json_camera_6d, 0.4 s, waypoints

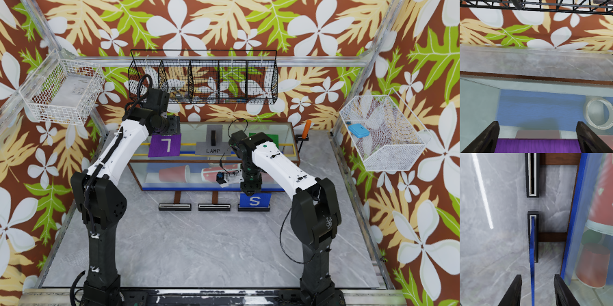R 69 130 869, 0 62 78, 1 -78 62, 33. L -241 -97 934, -3 -1 100, 100 -5 3, 75. Camera 895, 0 -63 -77
{"right": {"position": [0.069, 0.130, 0.869], "rotation": [-1.000, -0.001, 0.007, 0.005, -0.783, 0.622], "gripper": 0.033}, "left": {"position": [-0.241, -0.097, 0.934], "rotation": [-0.045, -0.999, -0.012, 0.998, -0.045, 0.034], "gripper": 0.075}}

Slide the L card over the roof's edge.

{"right": {"position": [0.072, 0.126, 0.854], "rotation": [-1.000, 0.008, 0.018, 0.005, -0.776, 0.630], "gripper": 0.034}, "left": {"position": [-0.241, -0.097, 0.934], "rotation": [-0.046, -0.999, -0.014, 0.998, -0.047, 0.034], "gripper": 0.074}}
